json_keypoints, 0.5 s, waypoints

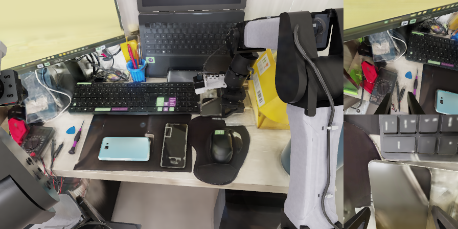R 410 -92 28, -3 22 -98, 100 10 -1, 88. L 250 410 206, 61 15 -78, 26 -97 2, 24. Camera -85 -4 561, 63 10 -77, 10 -99 -5
{"right": {"points": [414.0, -118.3, 144.9, 356.4, -97.6, 28.4, 463.9, -87.2, 27.2]}, "left": {"points": [176.7, 391.6, 299.1, 256.0, 388.2, 206.4, 244.7, 431.0, 205.7]}}

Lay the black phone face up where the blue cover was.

{"right": {"points": [413.8, -118.3, 145.0, 377.4, -95.5, 28.2, 443.1, -89.2, 27.6]}, "left": {"points": [177.2, 391.8, 299.6, 256.1, 388.6, 206.6, 244.6, 431.3, 205.9]}}
